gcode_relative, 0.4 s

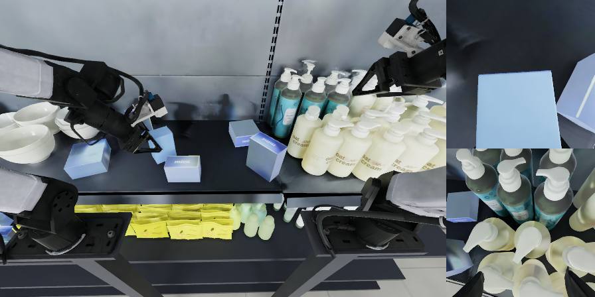R 228 -348 229, 61 22 -76, 19 -97 -13, 71. L 229 183 71, 29 -53 -79, -85 -52 4, 44. Camera -165 3 404, 75 -2 -66, -2 -100 1

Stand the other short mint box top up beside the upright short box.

T1 G91 G1 X21.5 Y25.7 Z5.1 A1.2 B-1.2 C11.4 S71.5
T2 G91 G1 X10.4 Y-36.7 Z32.8 A-8.1 B-3.8 C-4.6 S34.1
